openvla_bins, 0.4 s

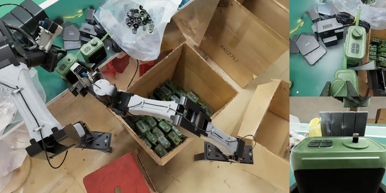R -275 -95 771, -80 -58 18, 60 -75 26, 89. L -285 -153 681, 37 -33 87, 83 54 -15, 23. Camera 1487, 0 -34 -94

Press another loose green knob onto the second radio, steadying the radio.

128 128 128 128 128 128 208 133 131 132 125 129 126 0
